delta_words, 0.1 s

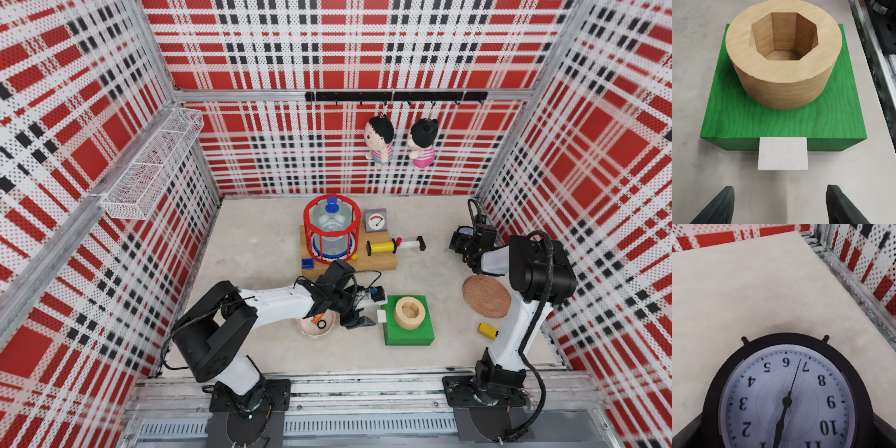R 499 806 635, 25 53 81, 96 -1 -30, 86. L 104 759 327, 76 65 1, 0 1 -100, 60. Camera 837, 0 75 66, 100 -1 0

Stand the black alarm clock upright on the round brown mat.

R right 1 up 20 away 4 tipaway 2 close 12 L right 0 close 1
